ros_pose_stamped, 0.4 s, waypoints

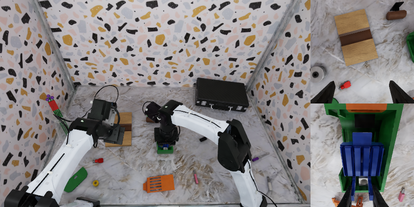R 289 12 88, 1 -1 -100, 3 -100 1, 30. L 293 245 168, 51 -10 -86, -19 -98 0, 88. Camera -136 88 848, 66 -4 -75, -2 -100 3
right_pose: {position: {x: 0.2885, y: 0.0120, z: 0.0879}, orientation: {x: 1.000, y: 0.014, z: 0.005, w: 0.005}}
right_gripper: {position: 0.0302}
left_pose: {position: {x: 0.2932, y: 0.2450, z: 0.1677}, orientation: {x: 0.959, y: -0.093, z: 0.266, w: 0.028}}
left_gripper: {position: 0.0876}

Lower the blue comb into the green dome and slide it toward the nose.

right_pose: {position: {x: 0.2900, y: 0.0063, z: 0.0748}, orientation: {x: 1.000, y: 0.019, z: 0.008, w: 0.006}}
right_gripper: {position: 0.0000}
left_pose: {position: {x: 0.2933, y: 0.2450, z: 0.1676}, orientation: {x: 0.959, y: -0.093, z: 0.266, w: 0.028}}
left_gripper: {position: 0.0878}
